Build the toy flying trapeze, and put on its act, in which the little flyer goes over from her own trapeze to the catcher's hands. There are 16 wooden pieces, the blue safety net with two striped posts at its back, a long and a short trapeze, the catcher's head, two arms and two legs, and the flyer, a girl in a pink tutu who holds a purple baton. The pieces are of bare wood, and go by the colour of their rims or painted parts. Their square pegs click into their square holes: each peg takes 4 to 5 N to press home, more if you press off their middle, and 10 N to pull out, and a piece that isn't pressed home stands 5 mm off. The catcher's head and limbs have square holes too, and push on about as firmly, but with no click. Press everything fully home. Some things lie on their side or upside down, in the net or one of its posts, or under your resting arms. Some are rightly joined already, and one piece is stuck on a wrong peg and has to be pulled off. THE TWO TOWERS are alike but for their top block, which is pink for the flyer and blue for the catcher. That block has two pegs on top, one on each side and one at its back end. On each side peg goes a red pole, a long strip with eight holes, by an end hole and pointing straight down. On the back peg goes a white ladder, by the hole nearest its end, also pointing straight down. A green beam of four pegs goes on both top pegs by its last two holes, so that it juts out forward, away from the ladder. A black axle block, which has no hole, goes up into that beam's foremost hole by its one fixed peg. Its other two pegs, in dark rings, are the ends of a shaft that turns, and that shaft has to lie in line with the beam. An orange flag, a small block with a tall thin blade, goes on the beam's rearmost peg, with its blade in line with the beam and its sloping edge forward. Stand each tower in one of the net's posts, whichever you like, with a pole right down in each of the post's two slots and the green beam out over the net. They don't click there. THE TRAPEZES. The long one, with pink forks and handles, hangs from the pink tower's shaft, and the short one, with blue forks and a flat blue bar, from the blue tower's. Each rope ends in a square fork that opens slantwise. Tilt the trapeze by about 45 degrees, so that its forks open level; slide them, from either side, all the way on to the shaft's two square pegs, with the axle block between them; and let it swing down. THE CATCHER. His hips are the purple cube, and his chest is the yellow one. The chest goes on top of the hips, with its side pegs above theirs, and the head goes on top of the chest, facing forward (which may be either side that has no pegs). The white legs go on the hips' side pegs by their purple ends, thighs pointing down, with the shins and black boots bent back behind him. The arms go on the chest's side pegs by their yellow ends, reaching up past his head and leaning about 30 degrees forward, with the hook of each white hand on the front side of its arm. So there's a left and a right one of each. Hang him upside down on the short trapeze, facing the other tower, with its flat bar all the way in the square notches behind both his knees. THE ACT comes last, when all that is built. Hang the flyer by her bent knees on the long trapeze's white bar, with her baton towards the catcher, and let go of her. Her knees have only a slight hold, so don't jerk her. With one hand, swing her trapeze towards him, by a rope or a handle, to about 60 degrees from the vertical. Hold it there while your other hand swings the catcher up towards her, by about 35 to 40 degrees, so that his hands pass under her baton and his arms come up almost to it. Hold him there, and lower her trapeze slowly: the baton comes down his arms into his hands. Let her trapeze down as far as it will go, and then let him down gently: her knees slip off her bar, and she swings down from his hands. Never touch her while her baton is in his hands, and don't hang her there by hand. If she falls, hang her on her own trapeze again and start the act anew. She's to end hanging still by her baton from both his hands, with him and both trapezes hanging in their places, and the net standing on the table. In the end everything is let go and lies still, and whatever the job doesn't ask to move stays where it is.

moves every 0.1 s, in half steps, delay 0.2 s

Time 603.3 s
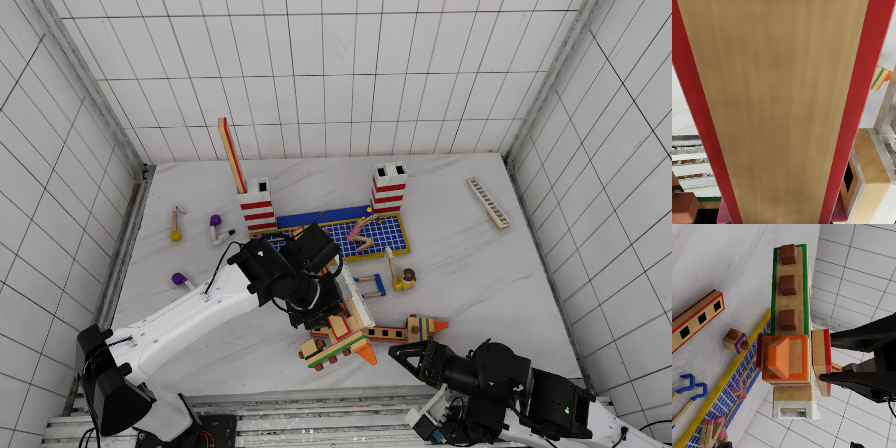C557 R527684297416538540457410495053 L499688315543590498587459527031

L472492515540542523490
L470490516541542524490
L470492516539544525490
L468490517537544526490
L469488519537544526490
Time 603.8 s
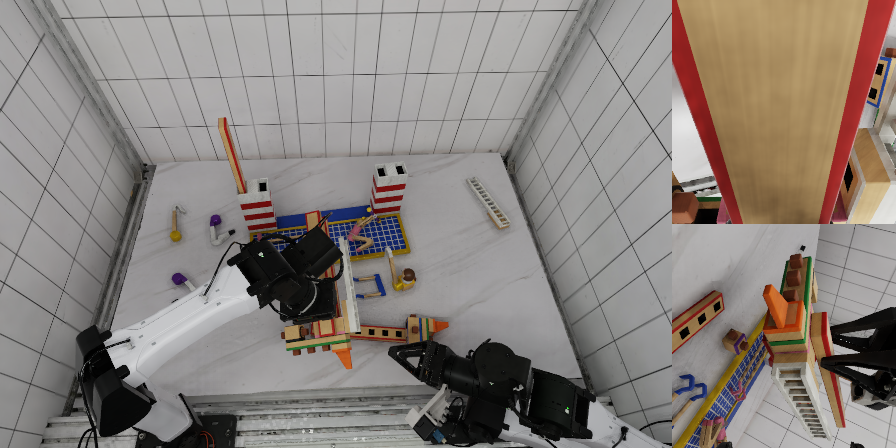C557 R527684297416538540457410494053 L493688318529595508595471493031

L470486520537544526490
L471486518536544528490
L471482518536544528490
L472480519534544529490
L470478520535544530490
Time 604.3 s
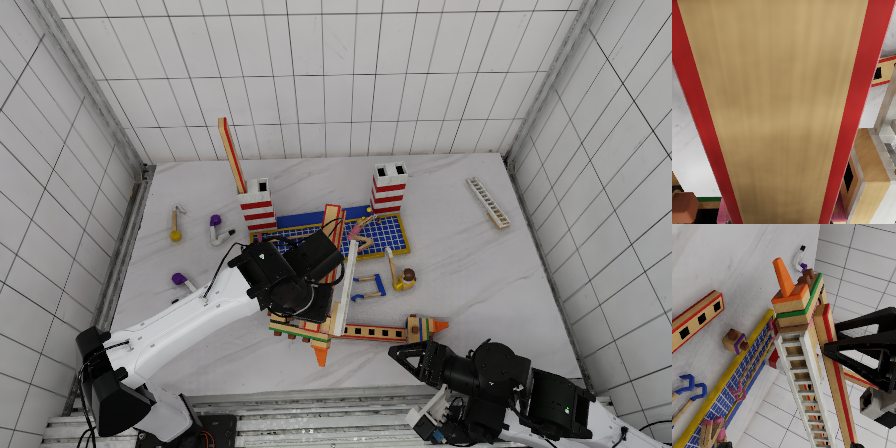C557 R527684297416538540457410494053 L489688320519597516593487467031

L471476522535544530490
L473478521533544531490
L473476521533544531490
L473474521533544531490
L473472521533544531490
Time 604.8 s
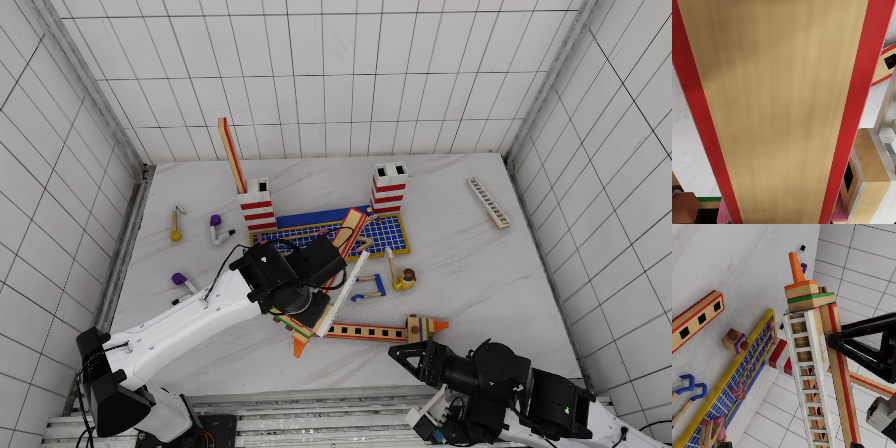C557 R527684297416538540457410494053 L484687322508596527579511440031

L473470521531544532490
L473468521531544532490
L475466520531542535490
L475464520531542535490
L476464519531542535490
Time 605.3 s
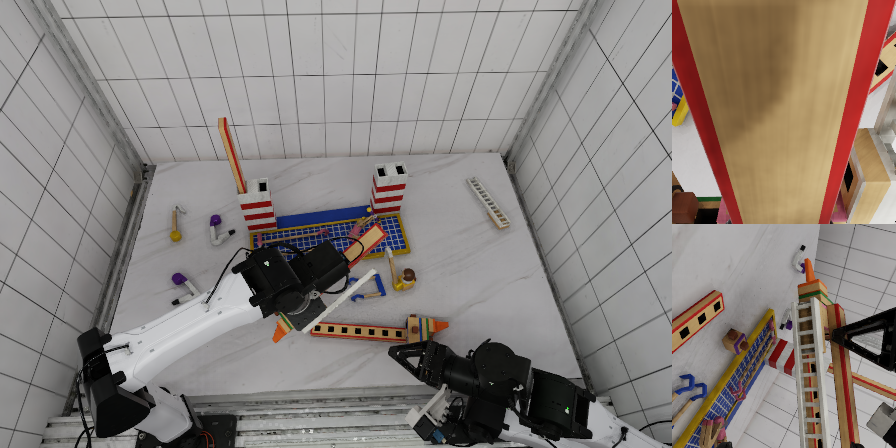C557 R527684297416538540457410494053 L481686325499593537555532423031

L478462521531542535490
L479462520531542535490
L479462520531540535490
L478462518529540536490
L480462517529540536490
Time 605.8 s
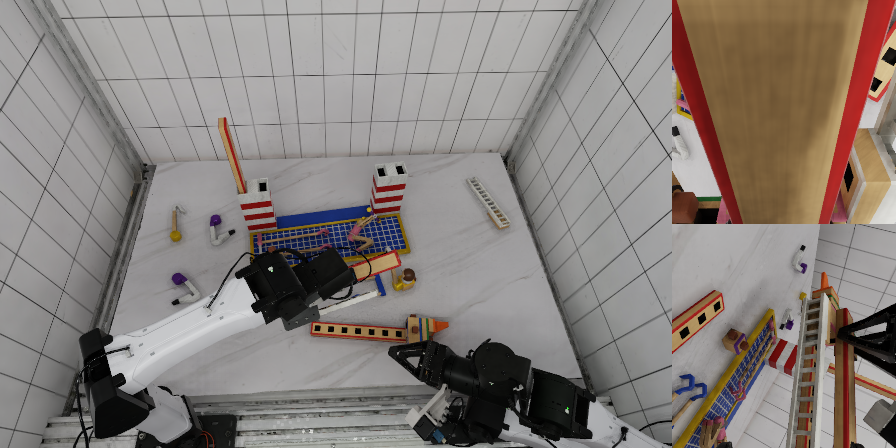C557 R527684297416538540457410494053 L480684327493588547527547416031

L480464517528538539490
L482464516528538539490
L483466515528538539490
L486466516528538539490
L489464513528536539490
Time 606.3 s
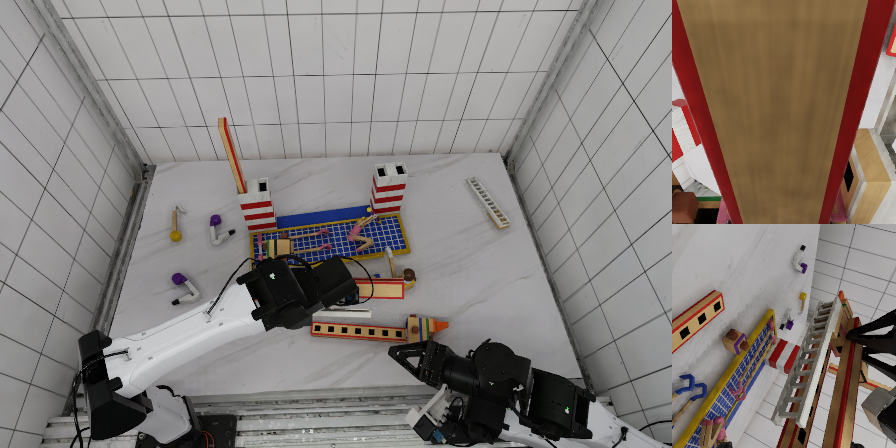C557 R527684297416538540457410494053 L479681329488581557493557418031

L492462514530536538490
L494462513531536540490
L494464513531536540490
L498462513531534540490
L500460512531534540490
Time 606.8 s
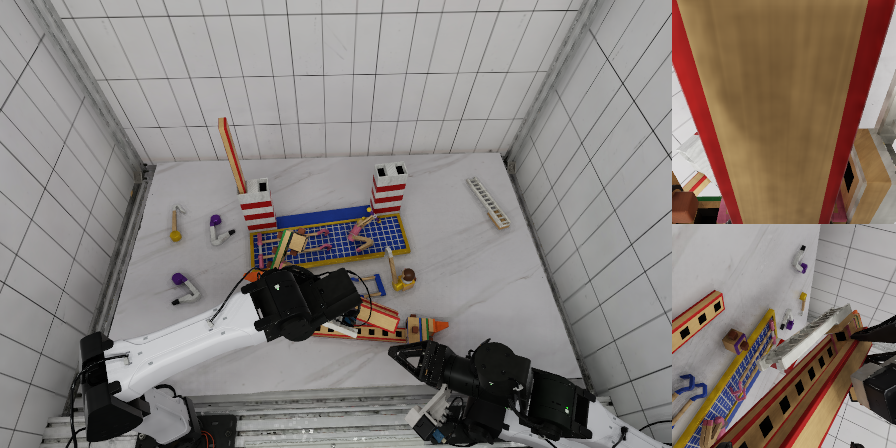C557 R527684297416538540457410494053 L479679329486573567458557429031

L502460511531534540490
L502464508531532540490
L506464506531532540490
L508462505531532540490
L511464503533532538490
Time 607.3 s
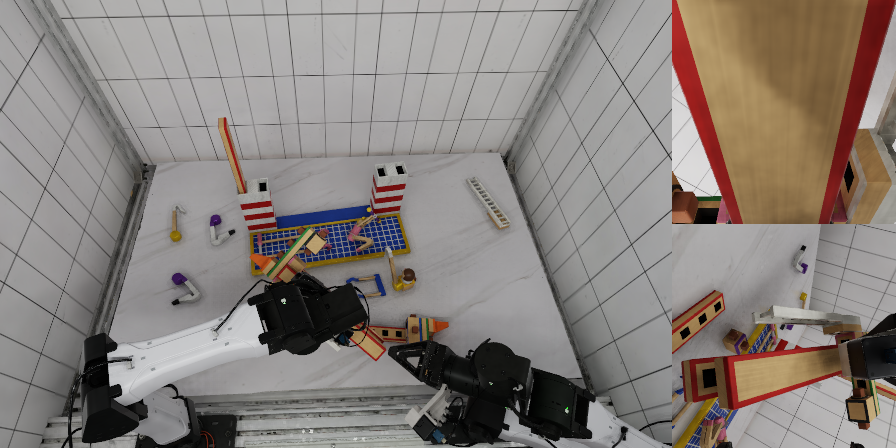C557 R527685297416538540457410495053 L482678329487563576430549448031

L512464500533530538490
L513466499533528534490
L513466499530524531490
L510468501529518524490
L504466502527512517490
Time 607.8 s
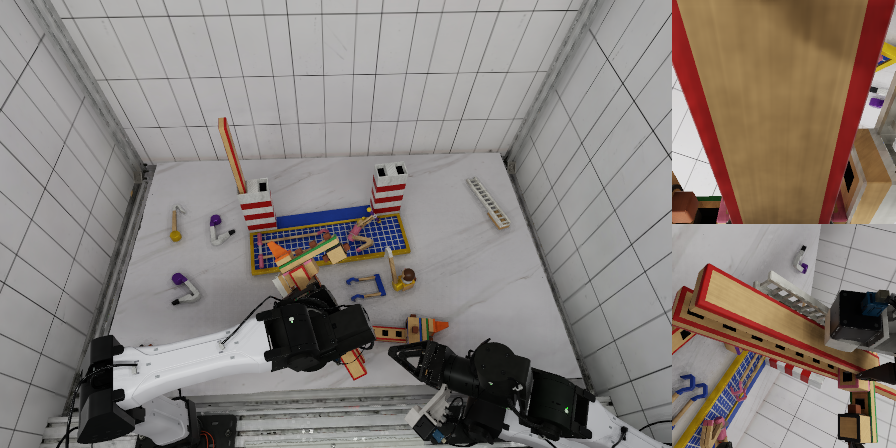C557 R527685297416538540457410495053 L487678328492554584410533470031

L501470502524510513490
L503472501523508511490
L504474500523508511490
L502472499521506508490
L497472502521502504490
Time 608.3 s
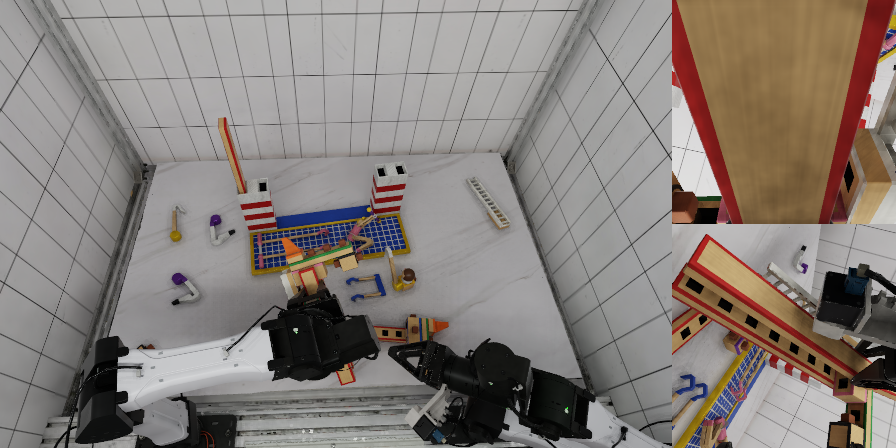C557 R527685297416538540457410495053 L490678327496549587404523483031

L492472502519500500490
L490470504518496498490
L488470503517496497490
L488468503517496497490
L488468503517496497490
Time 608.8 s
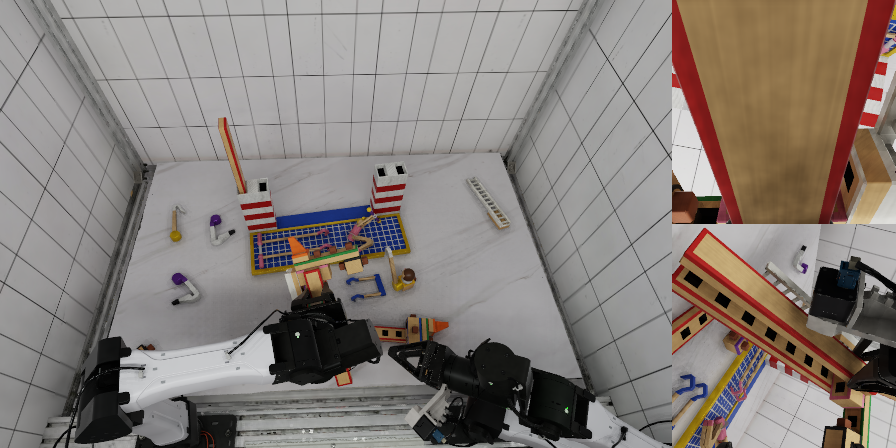C557 R527685297416538540457410495053 L491679327497548588403521485031

L488468503517496497490
L487468501517494497490
L487470501517494497490
L487470501517494497490
L487470501516494495490
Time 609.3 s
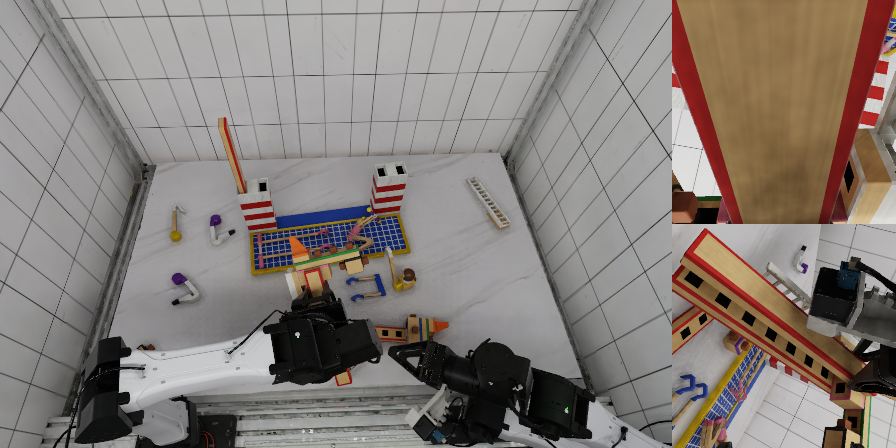C557 R527685297416538540457410495053 L491678327497547588403521486031

L487470501516494495490
L487470501516494495490
L490474504518496498490
L494476506519500500490
R500500500496500500500 L494480506516500500490
R500500500491502501500 L494480506513498499490
R496500500477504505500 L494476506512496497490
R492500495466504506500 L491476505512496497490
R491496496457506510494 L491476505512496497490
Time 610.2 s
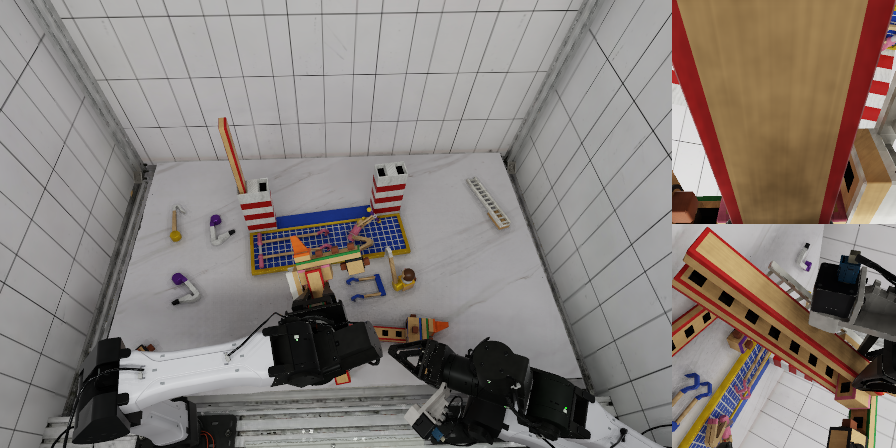C557 R527686297418540540456410499053 L491678327498545589403520488031

R488490491452506513494 L491476505512496497490
R488484491449506517494 L491476505512496497490
R487484489449506517500 L491476505512496497490
R487484489448506518500 L493480504511496498490
R485484488448504518500 L492484502509496499490
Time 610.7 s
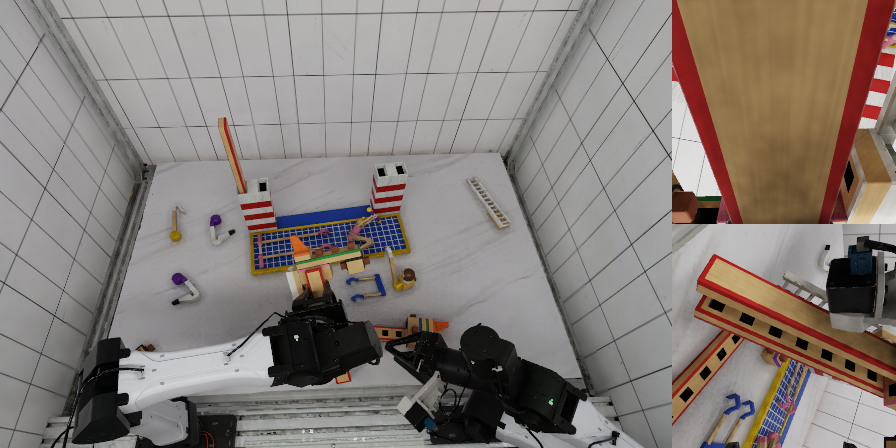C557 R526689299420549535459413528046 L491677327498544590403521488031

R485484491448506518500 L492486502509496499490
R484484489448506518500 L494486501509498499490
R482482490449504520494 L494486501507498500490
R484482493449506520494 L494486501507498500490
R484480496449508520495 L494488501506498499490
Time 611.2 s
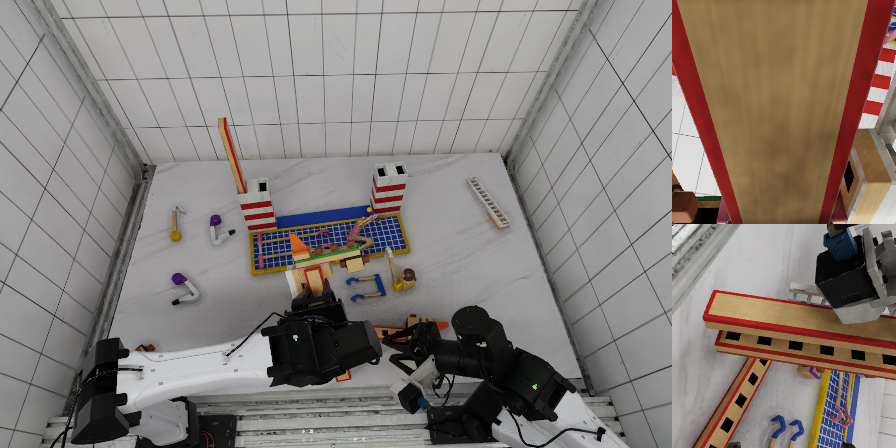C557 R524691300419554524468426558043 L491677328498543590403521488031

R484476496450506521500 L494488501506498499490
R483474499451508523500 L494486501506498499490
R482472502452508522500 L494488501506498499490
R482472502452508522500 L494488501506498499490
R483470506454508524500 L494488501506498499490
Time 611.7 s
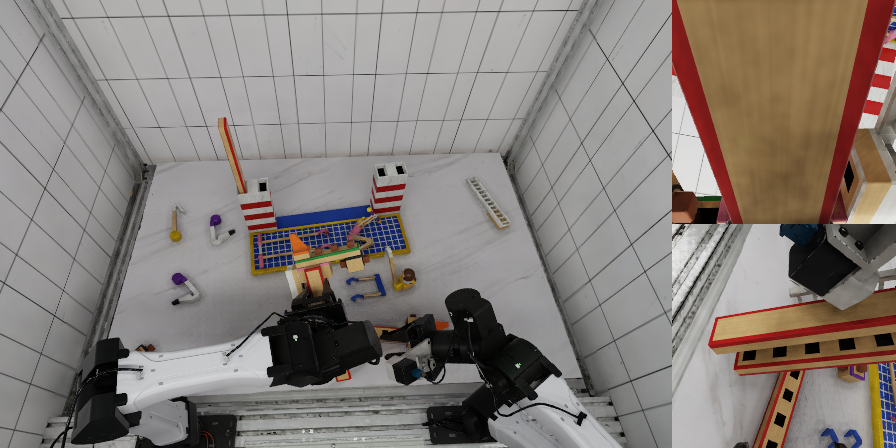C557 R523693302418555514479448583039 L491677328498543590403521488031

R483470510454508524494 L494488501506498499490
R483470510454508524494 L494488501508498498490
R483470510454508524495 L494488501506498499490
R484470512456508524500 L497492502
R483470515456510524500 L498494501
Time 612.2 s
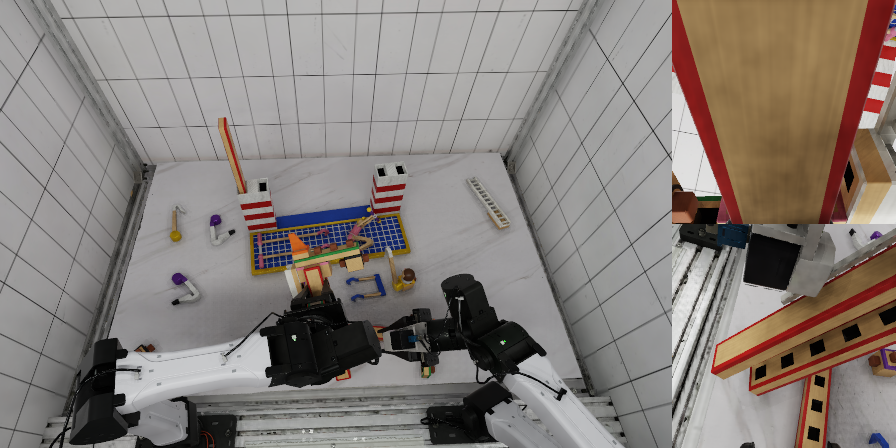C557 R521695306414551505493480598032 L491676328498542591403522488031

R484474517456510524500 L498496501
R485478518454508524500 L498496501
R487482517454508524500 L498496501
R487488517451508523500 L498496501
R487490517452508522500 L498496501
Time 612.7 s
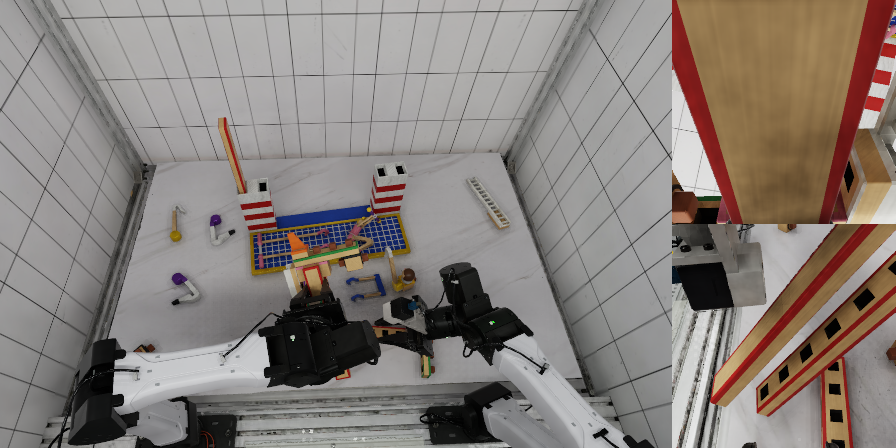C557 R520695311410544500503507600032 L491676328498542591403522488031

R487494517452506522500 L498496501
R487500517450506521500
R483506518450506521500
R482508516453506519500
R483498510468502517500
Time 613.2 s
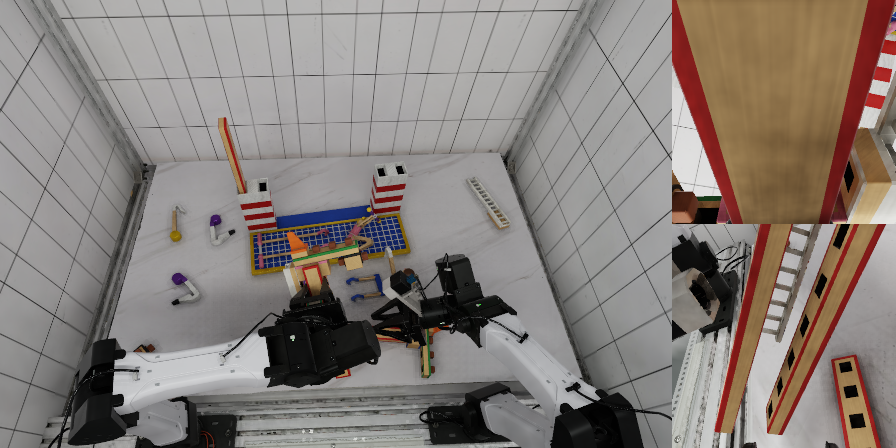C557 R518699316406535495510540591032 L490675328497541591403522487031

R481494507478500514500
R479492504484498512500
R479498504485498509500
R478500499486496508500
R483494499491496508500
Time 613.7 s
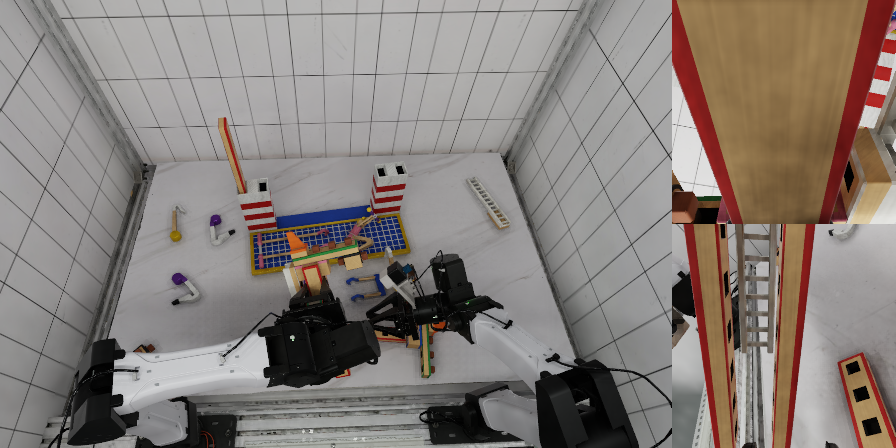C557 R516702319405530493512556582032 L490675328497540591403522487031

R482492494495496508500
R481492493497496507500
R479496492497494507500
R482494494499496505500
R487494498
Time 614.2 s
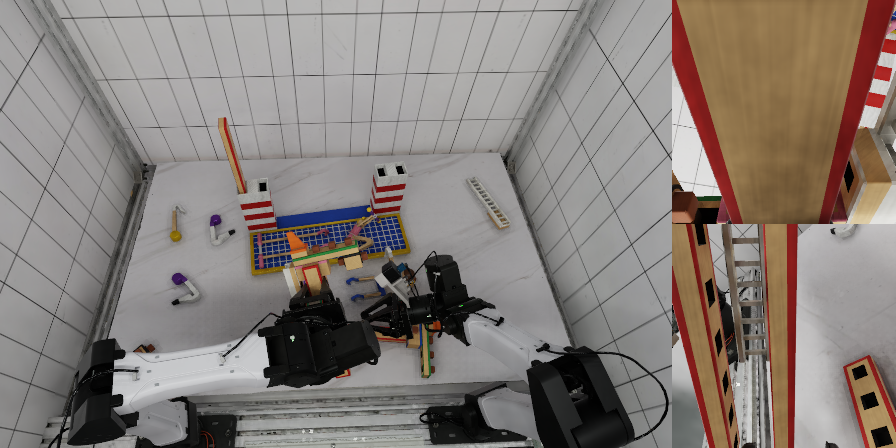C557 R513703319404527491510561579032 L490675328497540591403522487031

R492492498
R493492497
R495494496
R495496496
R496496493
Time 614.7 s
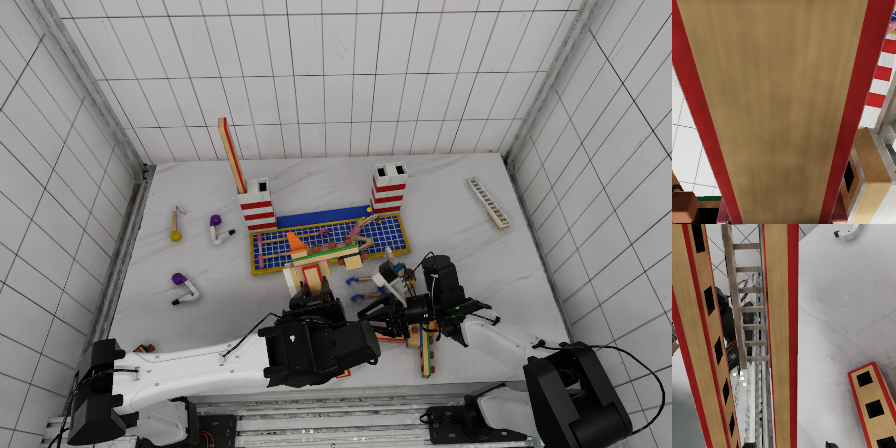C557 R512703319404526491510562578032 L490675328497540591403522487031

R496496493
R497496495
R495496496
R495496496
R495494496
R495496496
R495496496
R487498494
R477500493502494503500
R470504493500494504500
R470504497501496506500
R474500500503498505500
R476494503506500506500
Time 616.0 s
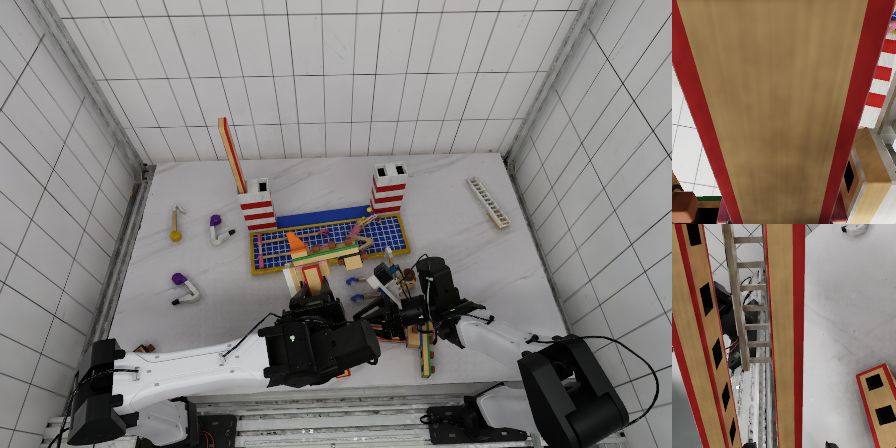C557 R509705318404525488507563577032 L490675328497540591403522487031

R480492505508500505500
R480494503505498504500
R479496501505498504500
R481496500505498504500
R486494499505498504500
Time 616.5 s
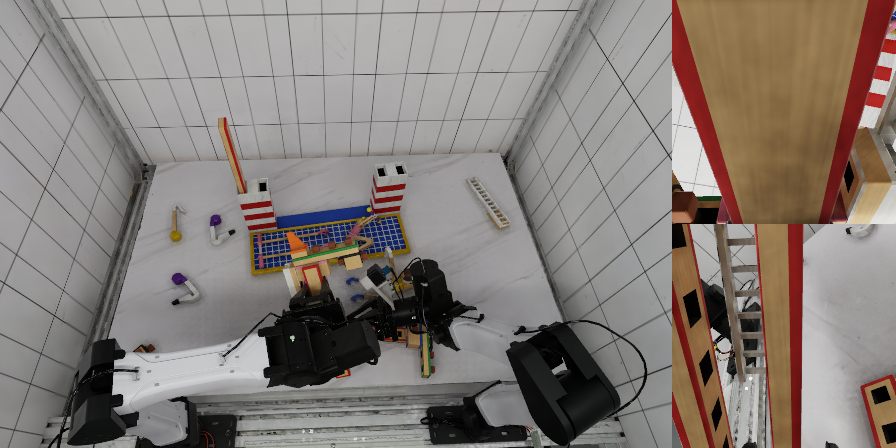C557 R505705318404524488506563577032 L490675328497540591403522487031

R491494501
R493494500
R495496499
R495496499
R496496498
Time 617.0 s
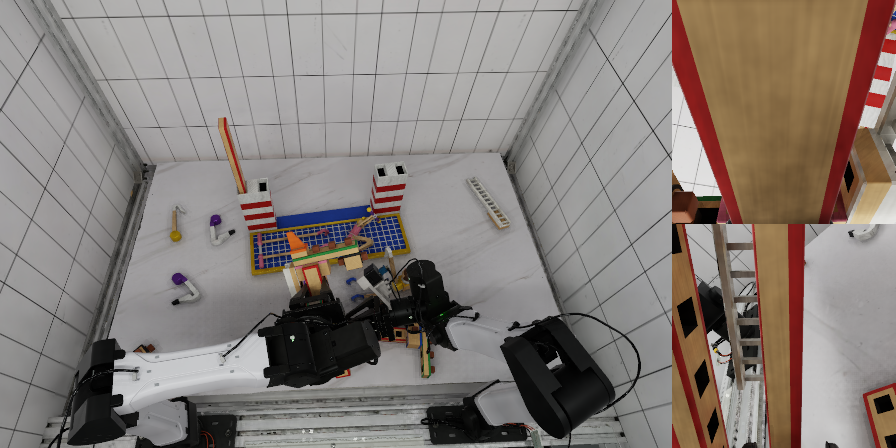C557 R504705318403523488505563578032 L490675328497540591403522487031

R496496498
R496496498
R496496498
R496496498
R496496498
R496496498
R497498499
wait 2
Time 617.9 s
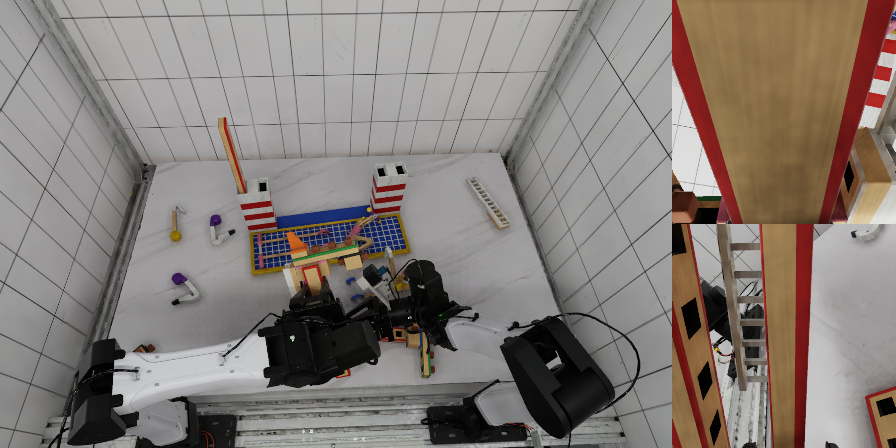C557 R504705318403522487504562578032 L490675328497540591403522487031

hold
R496502500
R490502499
R487504498
R484504500
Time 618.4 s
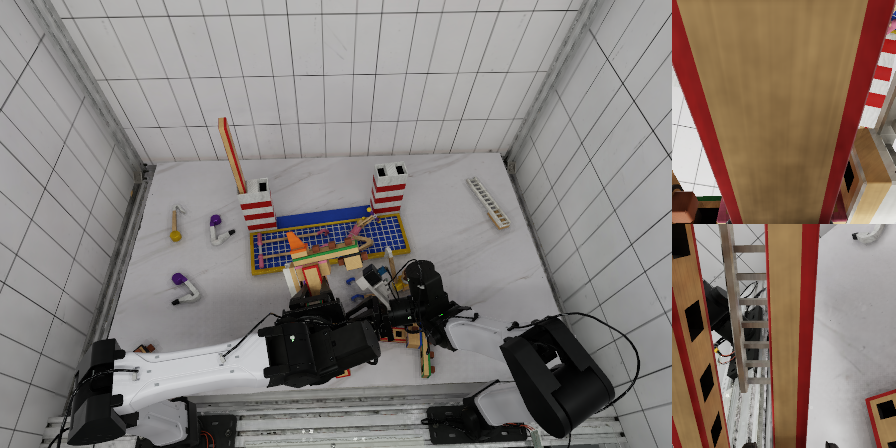C557 R503705318403522487503561579032 L490675328497540591403522487031

R484504500
R482504502
R488500503
R488502503
R486500504
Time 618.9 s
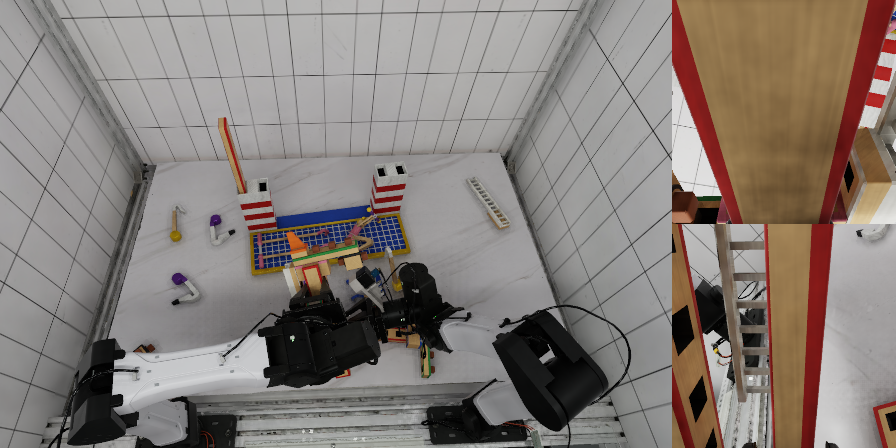C557 R500706317404522486503562579032 L490675328497540591403522487031

R488502503
R489502502
R489500505
R490500504
R495500503
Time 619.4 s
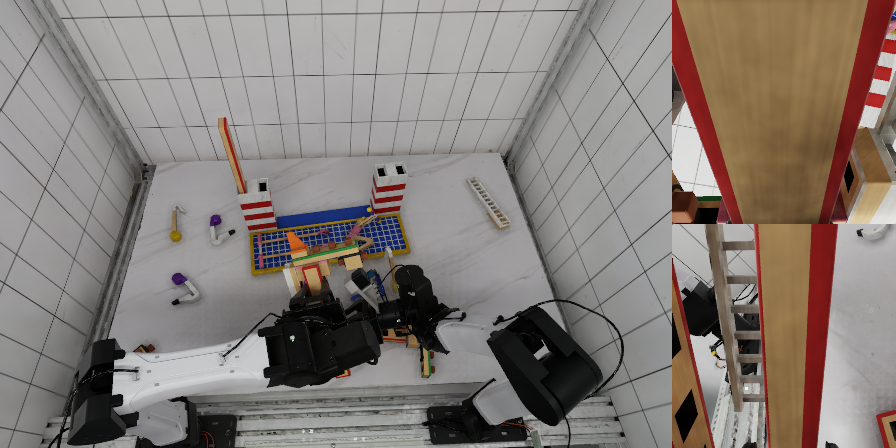C557 R498706317403522486503562579032 L490675328497540591403522487031

R499496505
R499496505
R498498504
R498498504
R499498503
R499498503
R499498503
R499498503
R499498503
R499498503
hold
R499498503500502500469
R499498503500502500469
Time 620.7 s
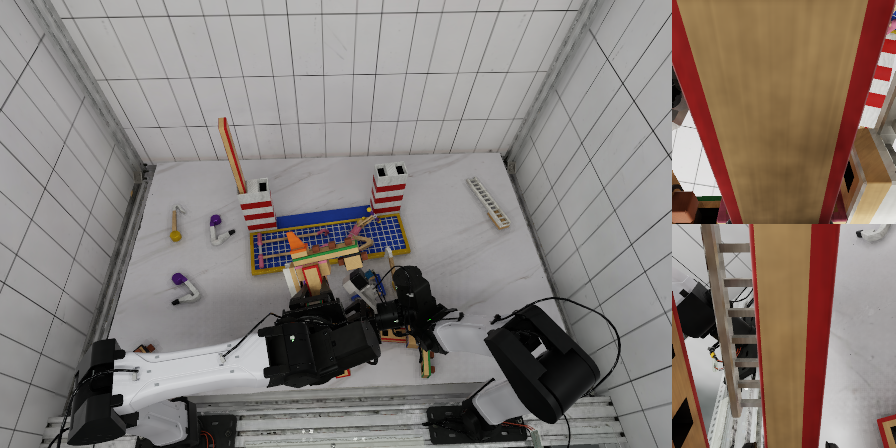C557 R497706317403522487504562579032 L490675328497540591403522487031

R499498503501502502485
R499498503501500502485
R499498503501500502485
hold
hold
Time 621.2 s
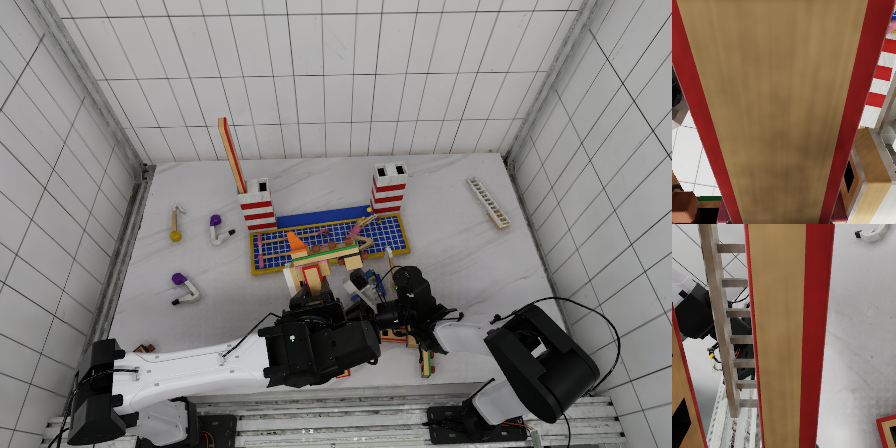C557 R497707317403522487504562579015 L490675328497540591403522488031

hold
hold
hold
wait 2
L500500500500498500523
L502500499500498500523
